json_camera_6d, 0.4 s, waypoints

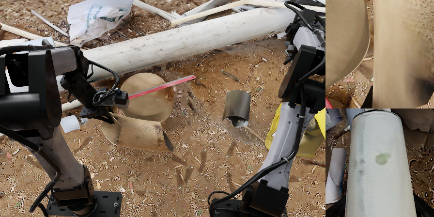R 535 -163 891, 63 28 73, 27 80 -54, 81. L -165 33 759, 46 62 63, -17 76 -63, 12. Camera 699, 0 -54 -84
{"right": {"position": [0.535, -0.163, 0.891], "rotation": [0.729, -0.538, -0.424, 0.272, 0.795, -0.541], "gripper": 0.081}, "left": {"position": [-0.165, 0.033, 0.759], "rotation": [0.870, -0.187, -0.456, -0.166, 0.760, -0.628], "gripper": 0.012}}

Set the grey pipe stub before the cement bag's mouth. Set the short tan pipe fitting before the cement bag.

{"right": {"position": [0.493, -0.193, 0.836], "rotation": [0.736, -0.543, -0.404, 0.293, 0.794, -0.533], "gripper": 0.060}, "left": {"position": [-0.147, 0.012, 0.713], "rotation": [0.864, -0.195, -0.465, -0.161, 0.767, -0.621], "gripper": 0.000}}
